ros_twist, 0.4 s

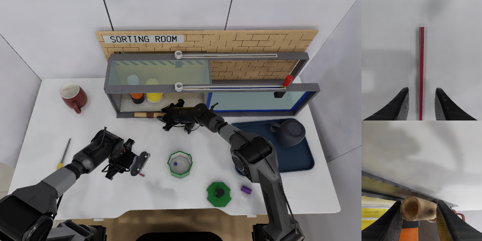R 450 70 24, 34 70 -63, -90 44 1, 34. L 229 192 65, 1 0 -100, -90 44 -1, 26. Camera 2 2 868, 45 -1 -89, 0 -100 1

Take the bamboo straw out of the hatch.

right_twist: {linear: {x: -0.002, y: 0.000, z: -0.002}, angular: {x: 0.00, y: 0.00, z: 0.00}}
right_gripper: {position: 0.010}
left_twist: {linear: {x: 0.000, y: 0.000, z: 0.000}, angular: {x: 0.00, y: 0.00, z: 0.00}}
left_gripper: {position: 0.026}
